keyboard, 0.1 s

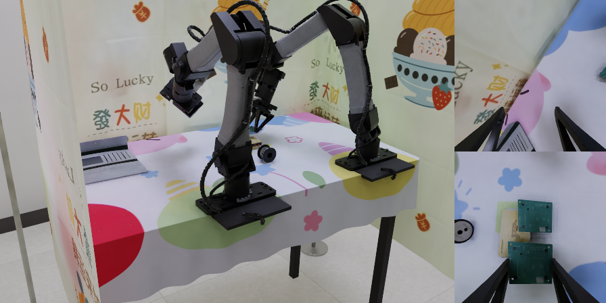R 79 470 1387, -36 88 -30, -53 7 84, 59. L -142 386 1340, -16 63 76, 77 56 -30, 75. Camera 523, 0 37 93, 100 0 0

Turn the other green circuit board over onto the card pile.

R> a1 f2 x11
